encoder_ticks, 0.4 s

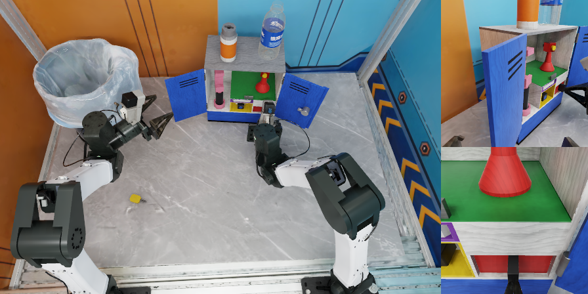R joints 26 120 59 44 32 10, 514 -148 90, 96 -11 -26, -12 -99 0, 0. L joints -2 108 57 51 49 0, 481 160 209, 63 -78 0, -78 -63 0, 76. Camera 2 18 860, 47 -3 -88, -5 -100 0
2348,3416,2716,2546,2408,2161,0,2025,3277,2695,2630,2608,2049,76

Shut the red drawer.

2340,3435,2744,2540,2401,2157,0,2025,3277,2695,2630,2608,2049,76
